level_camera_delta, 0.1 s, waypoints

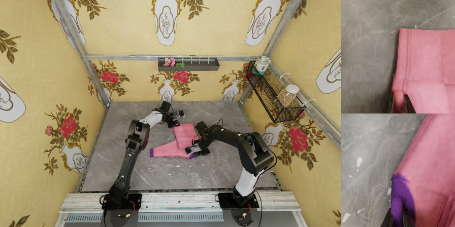R 162 853 376, -30 94 -14, -37 2 93, 12. L 55 856 615, 68 73 13, 21 -1 -98, 12. Camera 877, 0 77 64, 100 0 0

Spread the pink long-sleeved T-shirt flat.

R499500502501500501488 L500500500500500499488
